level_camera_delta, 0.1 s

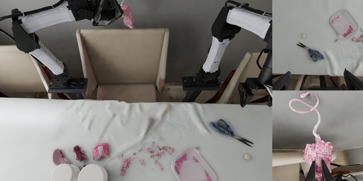R -75 519 714, 45 49 74, 77 -63 -6, 9. L 435 530 230, 1 87 -50, -100 1 0, 92. Camera 842, 0 88 47, 100 0 0

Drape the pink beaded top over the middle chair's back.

R487498487512497499491 L500500500
